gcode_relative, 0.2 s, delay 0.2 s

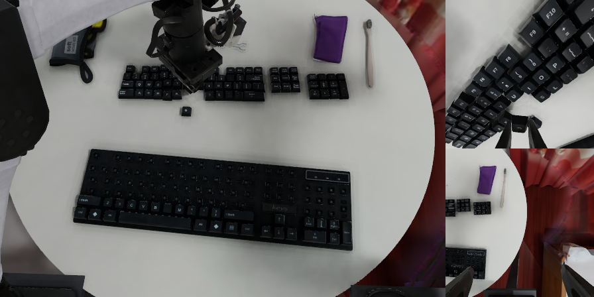R 280 -354 295, 45 2 -89, -1 -100 -3, 92. L 378 63 41, 0 1 -100, -72 -69 -1, 16. Camera 26 -13 535, 42 3 -91, 3 -100 -2

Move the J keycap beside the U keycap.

T2 G91 G1 X-0.4 Y-1.0 Z0.7 A0.6 B0.2 C-6.6 S13.1
